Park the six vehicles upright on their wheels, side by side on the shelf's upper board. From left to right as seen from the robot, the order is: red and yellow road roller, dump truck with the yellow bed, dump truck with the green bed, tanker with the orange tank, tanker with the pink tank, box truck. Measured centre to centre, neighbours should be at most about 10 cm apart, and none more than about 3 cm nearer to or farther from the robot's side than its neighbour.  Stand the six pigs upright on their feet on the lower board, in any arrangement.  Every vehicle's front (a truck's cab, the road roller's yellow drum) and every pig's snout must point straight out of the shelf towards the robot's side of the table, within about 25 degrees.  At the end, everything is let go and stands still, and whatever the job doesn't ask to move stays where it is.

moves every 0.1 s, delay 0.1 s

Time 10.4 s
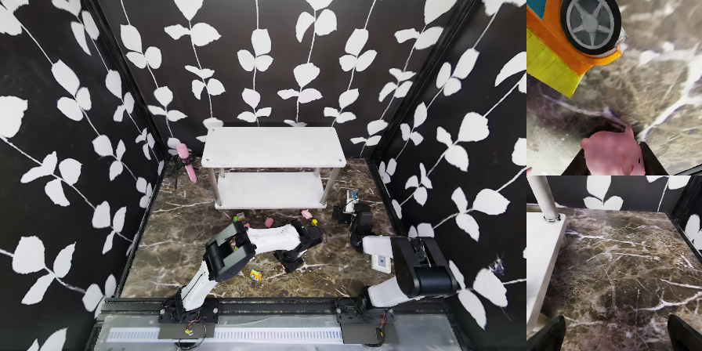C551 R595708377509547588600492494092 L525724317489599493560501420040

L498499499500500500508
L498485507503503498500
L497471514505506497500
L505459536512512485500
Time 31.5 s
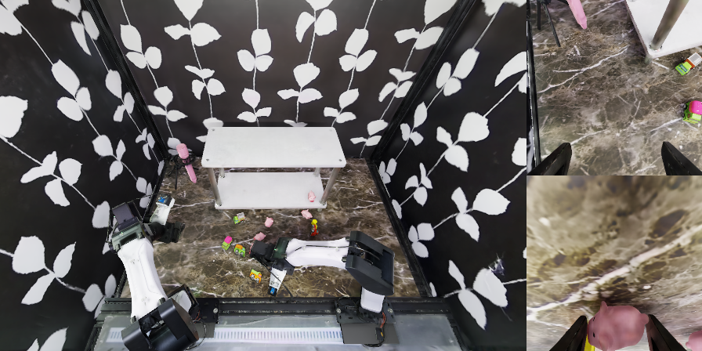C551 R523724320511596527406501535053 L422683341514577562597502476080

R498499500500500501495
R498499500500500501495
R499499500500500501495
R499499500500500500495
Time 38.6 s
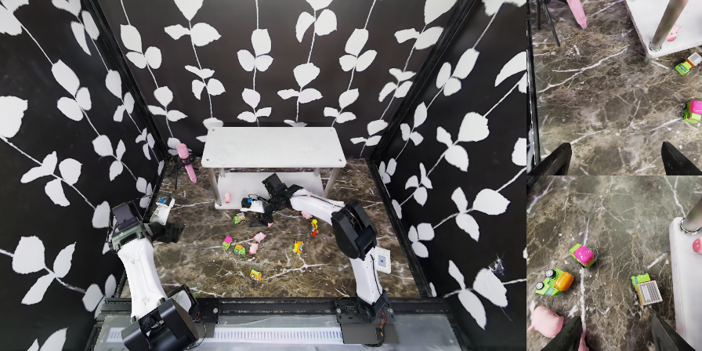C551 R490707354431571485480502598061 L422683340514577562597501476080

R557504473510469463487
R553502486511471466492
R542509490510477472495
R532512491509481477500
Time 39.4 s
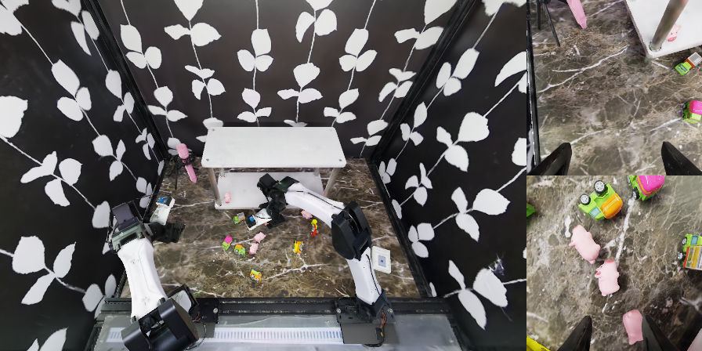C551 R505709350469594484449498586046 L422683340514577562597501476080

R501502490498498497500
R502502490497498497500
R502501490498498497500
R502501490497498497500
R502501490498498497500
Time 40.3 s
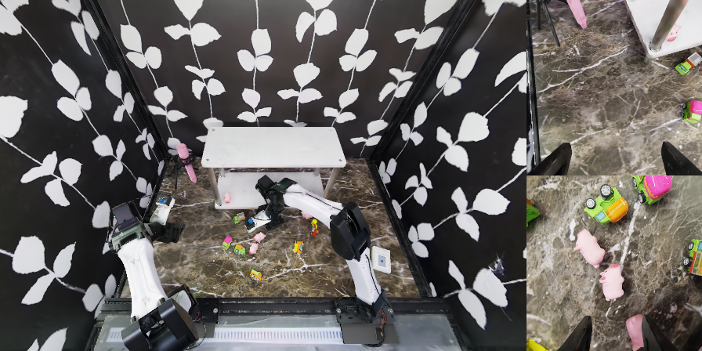C551 R505709348471594482448500585046 L422683340514577562597501476080

hold
hold
hold
R494513500502496501500
R487527500503491502500
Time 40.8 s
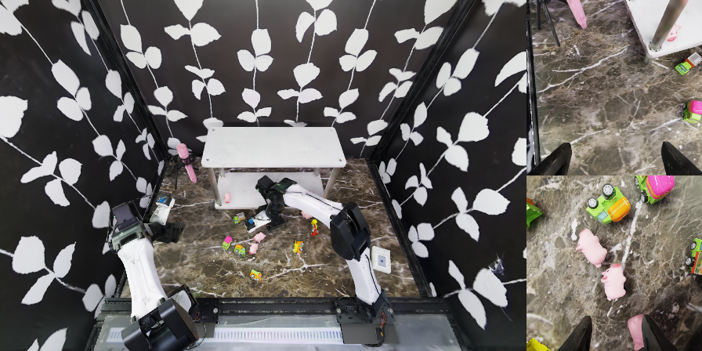C551 R505710347471594482447500585046 L422683340514577562597501476080

R484536498503493502500
R483540497502496501500
R488532497
R490521501501500501500
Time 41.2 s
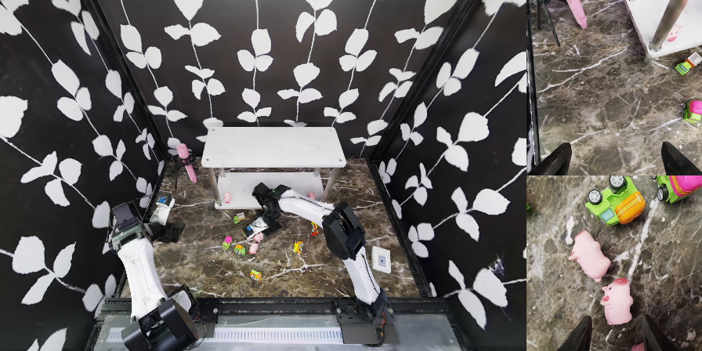C551 R502719345473594480443501582046 L422683340514577562597501476080

R494512502
R497508501500500500500
R498505500500500499495
R498505500500500499495
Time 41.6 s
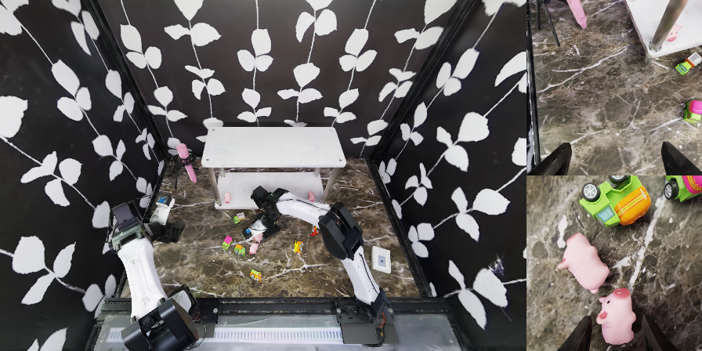C551 R501722345473594480442500582045 L422683340514577562597501476080

R498505500500500499494
R498504500500500500494
R498504500500500500494
R498503501500500500494
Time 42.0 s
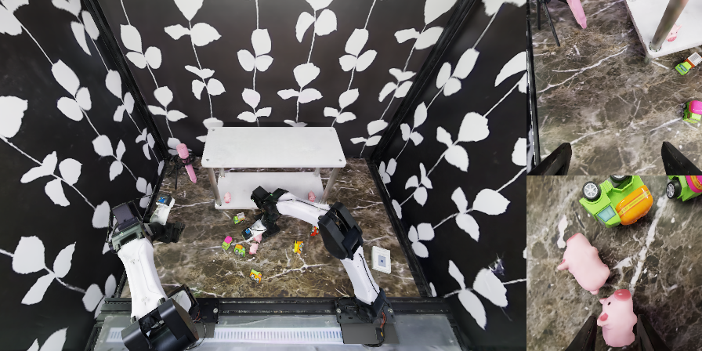C551 R501723344473594480442501581036 L422683340514577562597501476080

R498502501500501500494
R498501501501501500494
R498498502501501501494
R499498502501500501494
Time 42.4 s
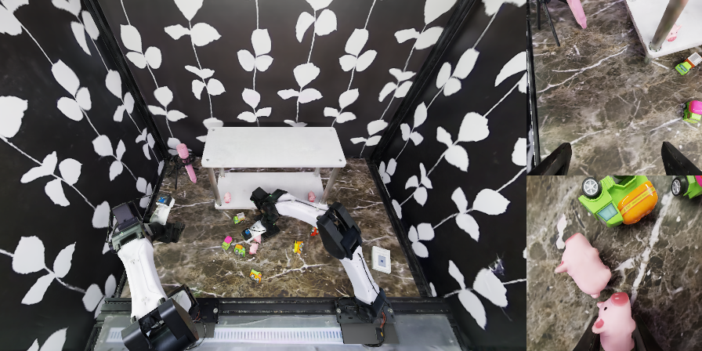C551 R501724344474594479442502582028 L422683340514577562597501476080

R499498502501500501494
R500498502501500500494
R500498501500500500494
R500498501500500500494
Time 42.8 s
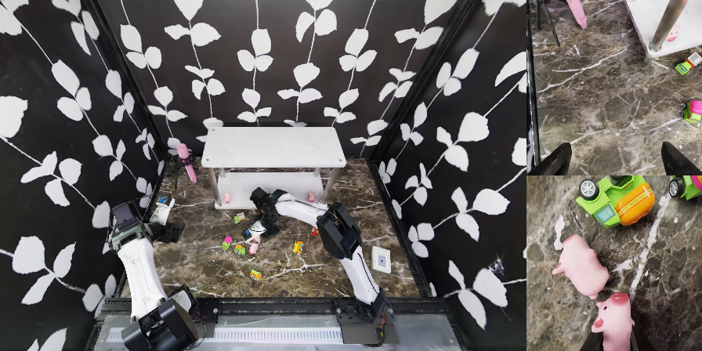C551 R501724344473594480442501582022 L422683340514577562597501476080

R500498501500500500495
R500498501500500500495
R509491500500499499507
R518483500
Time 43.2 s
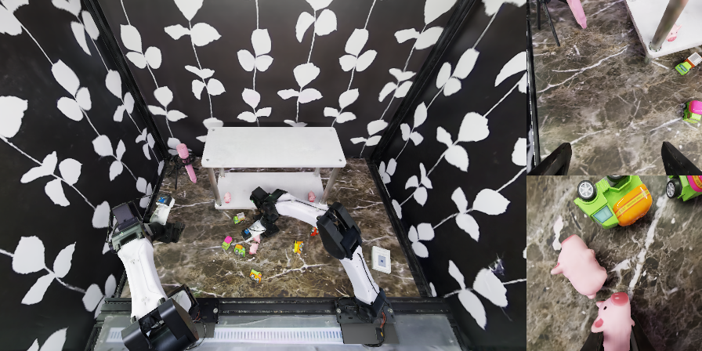C551 R501724345473594480442501582021 L422683340514577562597501476080

R524482500501496501500
R527481499502493505500
R533486490503488505500
R535493480504483504500
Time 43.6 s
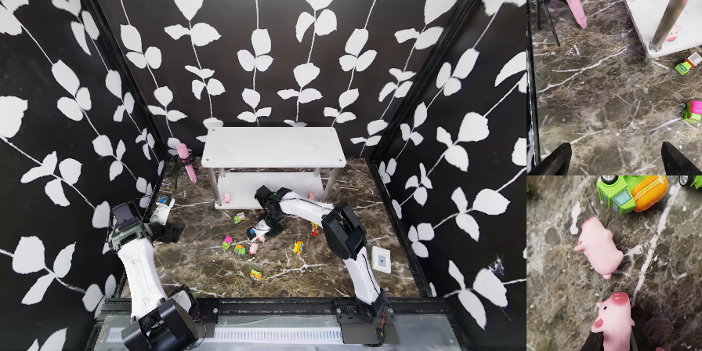C551 R507721344474594479440501580021 L422683340514577562597501476080

R524503480503486503500
R514510487502491502500
R505508495501497502500
R503504496500500501500
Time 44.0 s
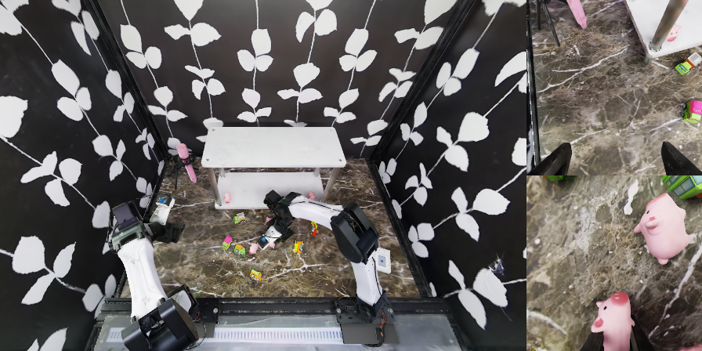C551 R515723339477594477432501573021 L422683340514577562597501476080

R503500497
R503499497
R503499497
R503499497
R503499497
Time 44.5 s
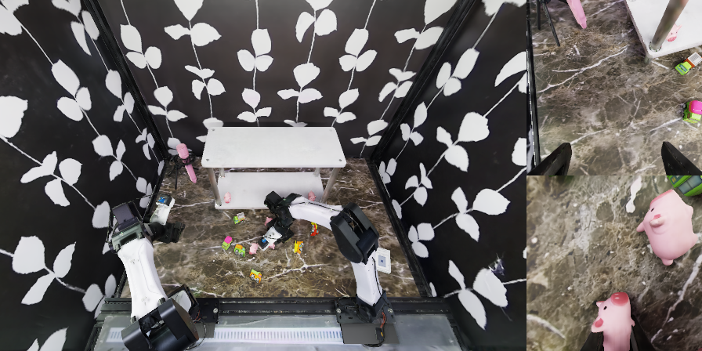C551 R515724339476595477432501573021 L422683340514577562597501476080

R503498497
R502498497
R501498498
R500498499
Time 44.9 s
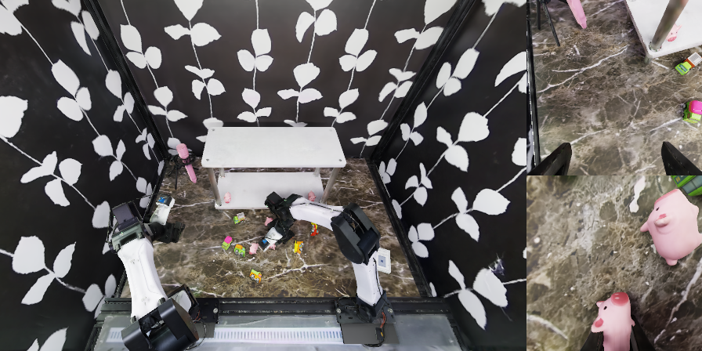C551 R516724338476595477432500573021 L422683340514577562597501476080

R500498499
R500498499
R500499499
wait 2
R500499499499500500537
R500499499499500500537
R500498500499500500522 L512506496494508502500
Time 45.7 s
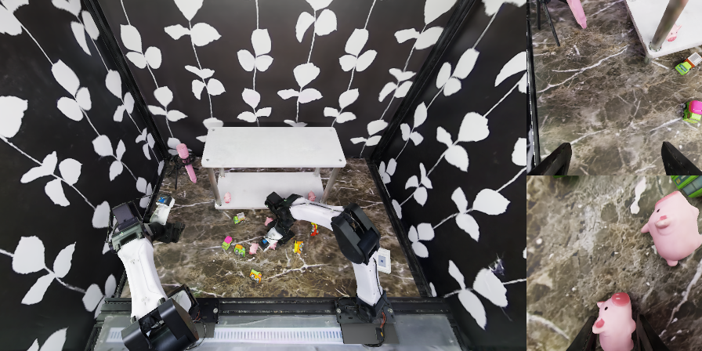C551 R516724338476594477432501573047 L422683340514577562597501476080

R500498501 L524512491489517504500
R506487501499499499500 L537515490485526507500
R512475501498498498500 L541513491484531510500
R513465506498503499500 L543509494487533512494
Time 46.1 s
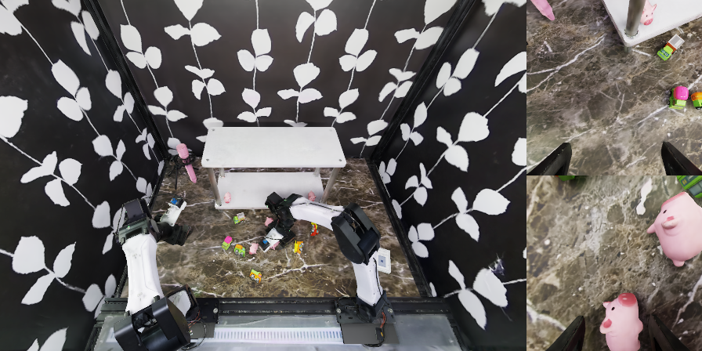C551 R517724337477594475432503573058 L429687339522582552593499462080

R512461509498509501500 L543509496488532513494
R516463511497520503500 L542509496490532514494
R521467513496529504500 L541508498491532515500
R529467516496537506500 L540508499492532516500
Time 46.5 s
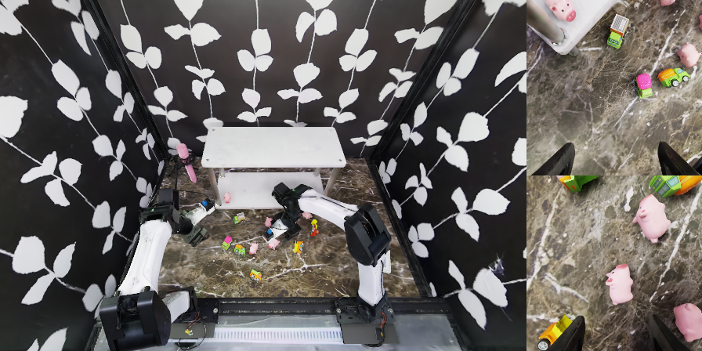C551 R521713340474594476438503578058 L447691339530591530571500430074

R534468518497542507500 L540508499493532516500
R540470517498543508500 L540508498494533517500
R542472517499543508500 L540508498496533518500
R547477512499542509500 L541507498497535519495
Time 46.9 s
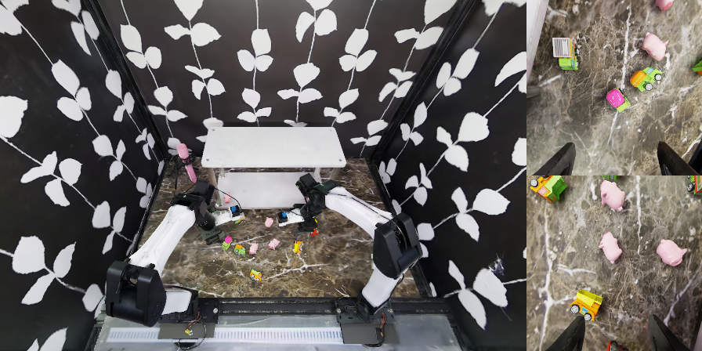C551 R535700345460591489479502598058 L465696338523597509535500406073

R550481509500541509500 L540507497498535520495
R554485504500540509500 L540507498500536521500
R555486503501538508500 L540507498501536522500
R555488502502537508500 L540507498503536522500
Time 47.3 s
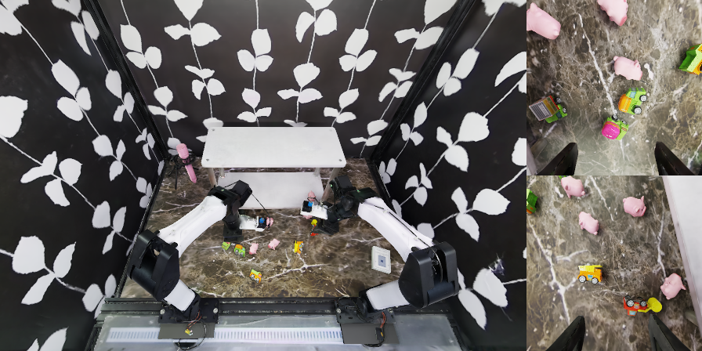C551 R552694345453588506517503598058 L481699338510599501500501400069

R556490500502536508500 L541507499505536523500
R556492500503536507500 L541507499508536523500
R556491501503535507500 L542507501509537523500
R556491503505534506500 L540507502510534520500
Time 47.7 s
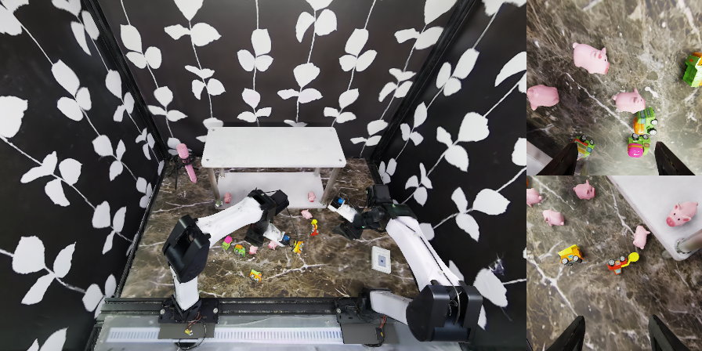C551 R575689343455584530560504580058 L502703336490599506456501410069

R558490504506534506500 L539507504511530517500
R558491504507533504500 L533508505511524512500
R557489506508532502500 L529510507510519508500
R550491507507527501500 L512509505505509505500
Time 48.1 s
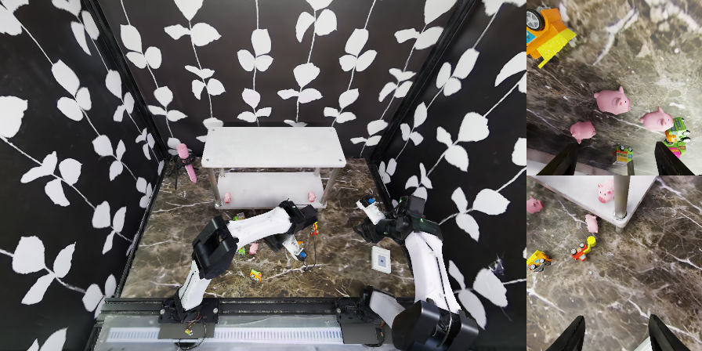C551 R595686342467580550586504551058 L518707335483597519430502428069

R544493508506523500500 L500508503501502503500
R531497507504515499500 L494504503500498503500
R520500505502508498500 L493503502500498503500
R512501506502503498500 L492502502500499503500
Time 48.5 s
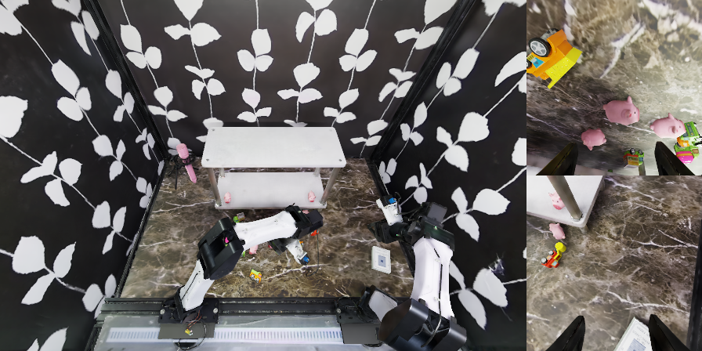C551 R606684341478578559595503531058 L521709335483596522427502432069

R509501506502502498500 L493502502500499503500
R507501506502501498500 L493502502500499503500
R507501506502501498500 L493502502500499503500
R507501507502501498500 L493502501500499503500
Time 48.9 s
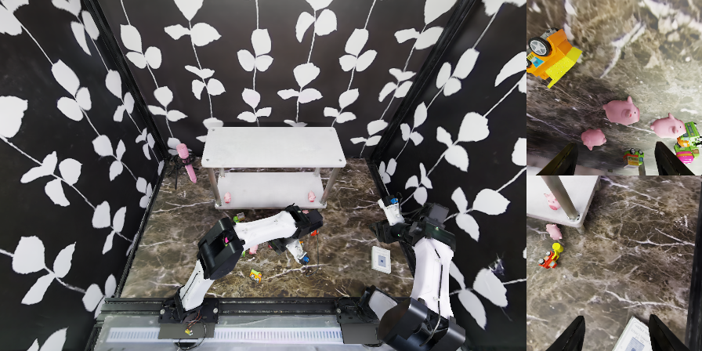C551 R607684341479578559596504528058 L520709335483596522427502432069

R506501507502501498500 L494502500500499503500
R506500506 L495502499
R505501505 L496501500
R503501503 L497502500
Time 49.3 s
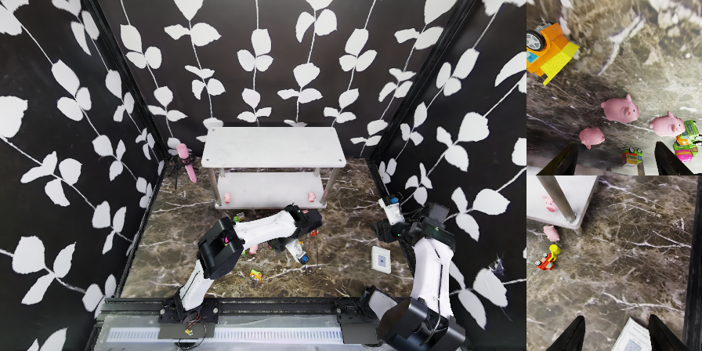C551 R608684342481577561596502528058 L519709336481596522427502432069

R502501501 L498502500
hold
hold
hold
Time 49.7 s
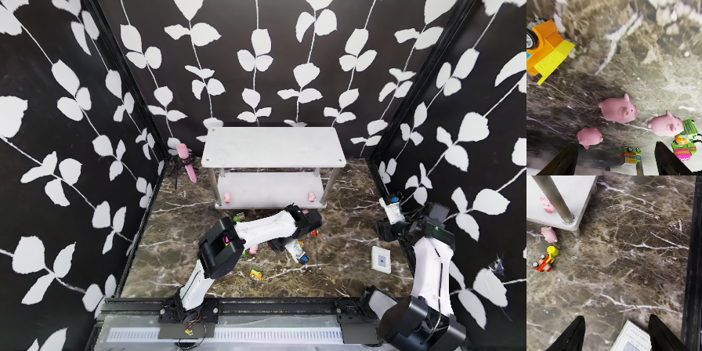C551 R609684343481577561596501528058 L519710336480595522427501431069

hold
L502513506501501498500
L504526512502503496500
L501534513502502496500
L502535513502502496500
L504526510502502496500
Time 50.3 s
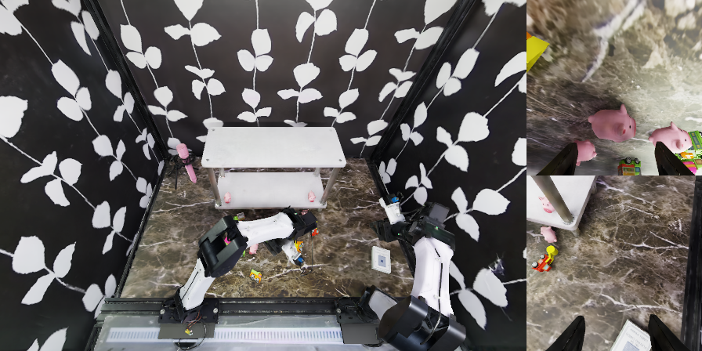C551 R609684343481577561596501528058 L516718337478595521428499431069

L506518508502502496500
L506508505502502497500
L504503503501502498500
L504500502501502499495
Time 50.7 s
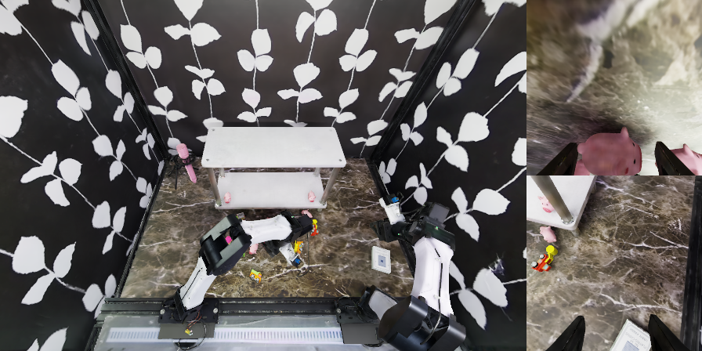C551 R609684343481577561596501528058 L514724338478595521428499430069

L504500502501502499495
L504500502501502499495
L504500502500502499495
L504500501500502499495
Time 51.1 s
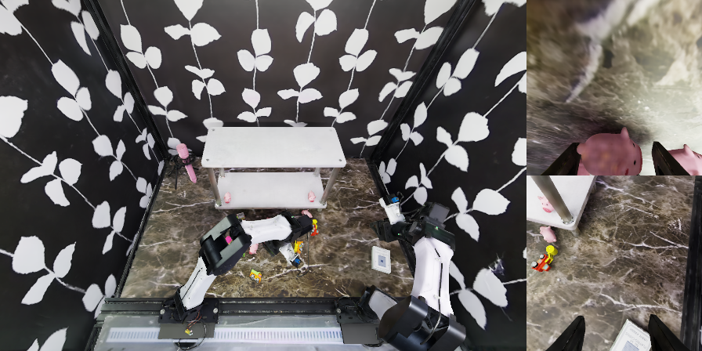C551 R609684343481577561596501528058 L514724338478595521428499430063

L504499501500502499495
L504498502501501498495
L504498502501501498495
L504499501501501498495
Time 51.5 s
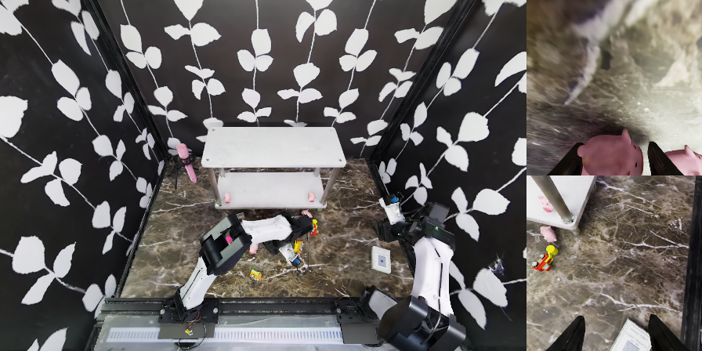C551 R609684343481577561596501528058 L514724338478595521428499431056

L503498501500501499495
L502498500500500499495
L501498500500500499495
L501498500500500499495
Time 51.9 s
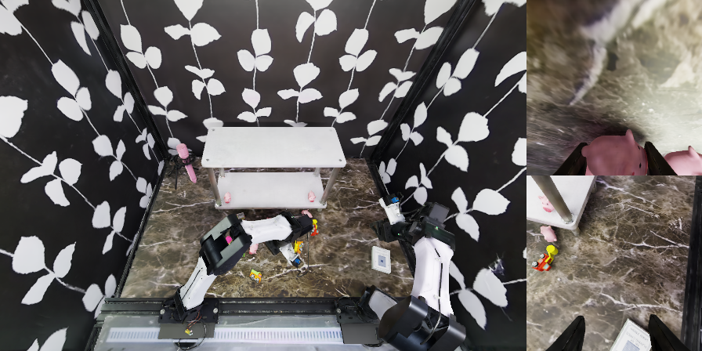C551 R609684343481577561596501528058 L515724338479595522427500432049

L501498500500500499495
L501499500500500500495
L501499500500500500495
L501498500500500500495
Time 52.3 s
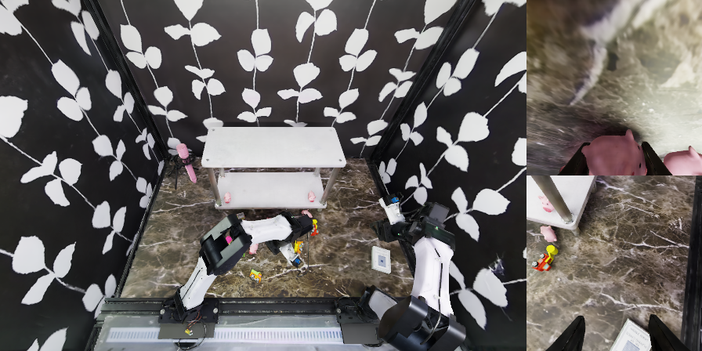C551 R609684343481577561596501528058 L515724338479595522427500432044

L501498500500500500495
L501499500500500500495
L501487493495494497508
L501475486489489494500
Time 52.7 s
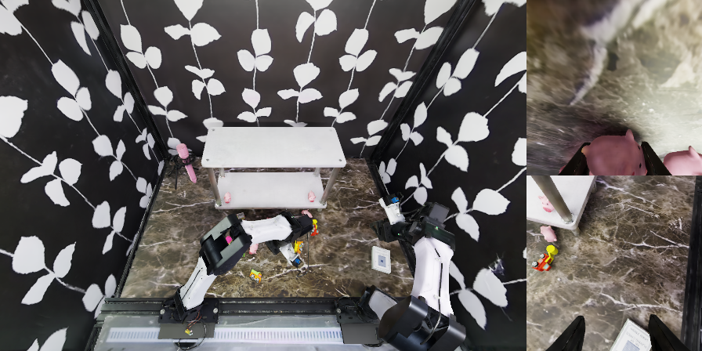C551 R609684343481577561596501528058 L515724338479595522427500432044

L513477484483479482500
L524484484479471472500
L530484488477467464500
L535483491477466460500
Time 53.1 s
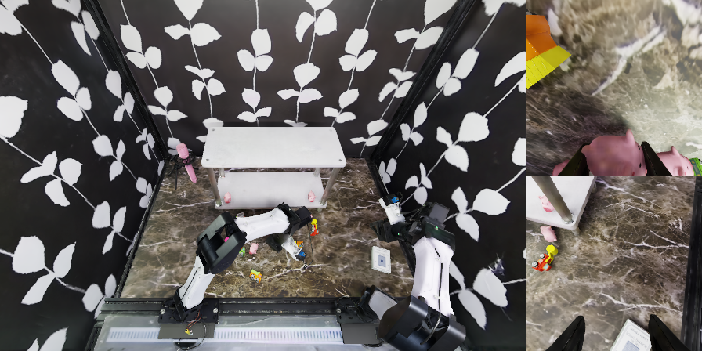C551 R609684343481577561596501528058 L519720336493600505441500419044

L534475496479467457500
L535466502481467456500
L535453512486469455500
L536443521489471454500
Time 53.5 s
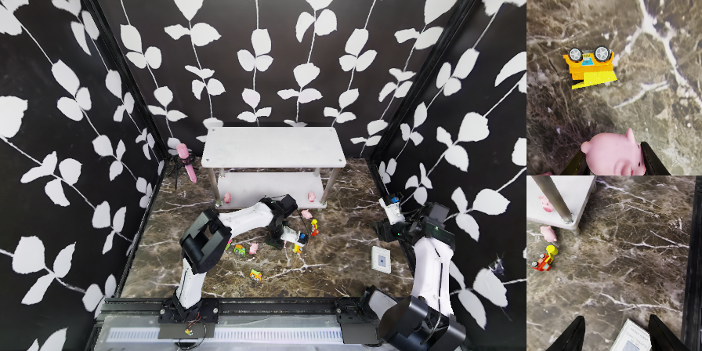C551 R609684343481577561596501528058 L524715336529595491472499404043

L535437532493474455500
L535435540496477455500
L536443551500481457500
L535450558503484459500
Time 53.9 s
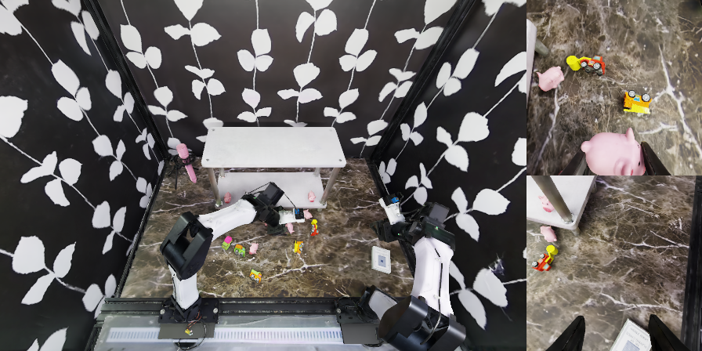C551 R609684343481577561596501528058 L530700346565576500501499400043

L535463566505488463500
L534478572506492466500
L531498571505495472500
L528504569506497475500
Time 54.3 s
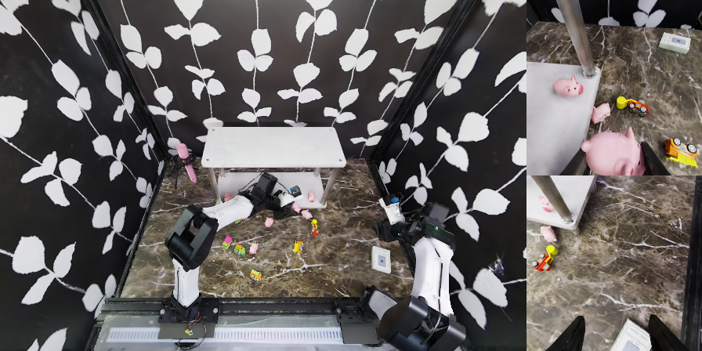C551 R609684343481577561596501528058 L538695366584553513516498401043

L525505556508498480500
L522506546508499485500
L516508529508500490500
L512509519507501494500
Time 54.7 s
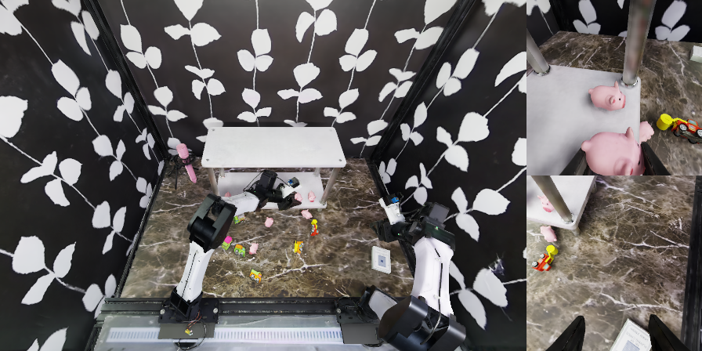C551 R609684343481577561596501528058 L544704383589542517520497402043

L506507510505501496500
L504503506503501497500
L503497505503501497500
L503497505503501497500
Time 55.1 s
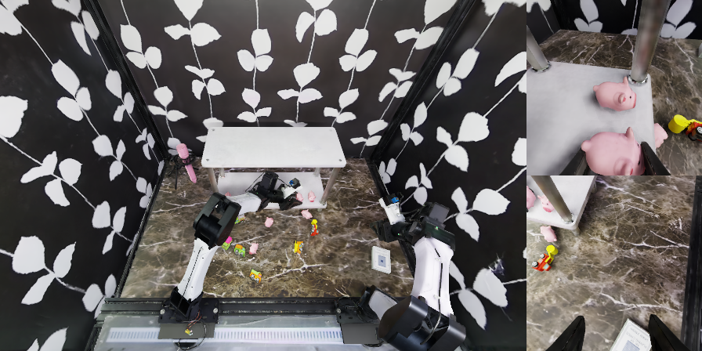C551 R609684343481577561596501528058 L545708385589542518520498402043

L502497505503501497500
L502498504503501497500
L502499504503501497500
L502499504503501497500
L502498504503500497500
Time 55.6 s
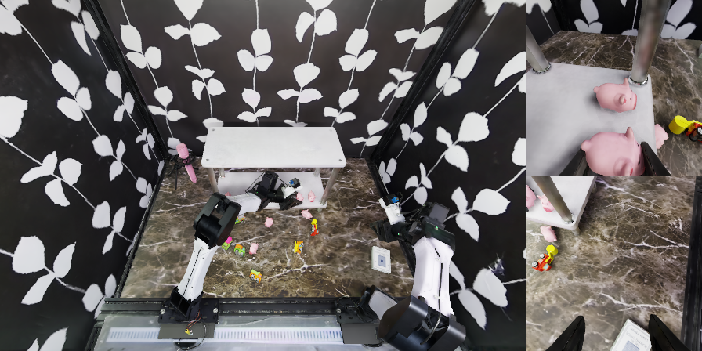C551 R609684343481577561596501528058 L545708385589541518520498402043

L501497504502500498500
L501497502
L501498501
L501498501
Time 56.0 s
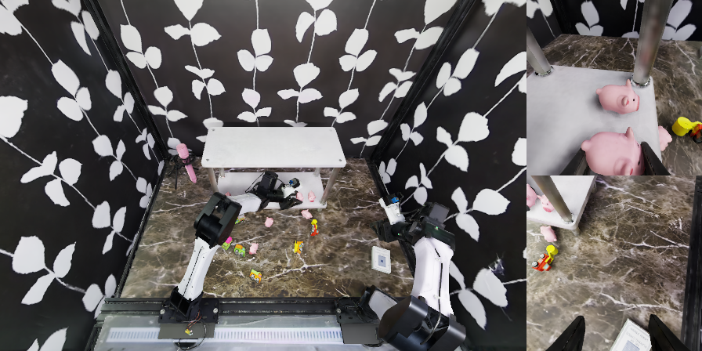C551 R609684343481577561596501528058 L546708386590539518520500402043

hold
hold
hold
hold
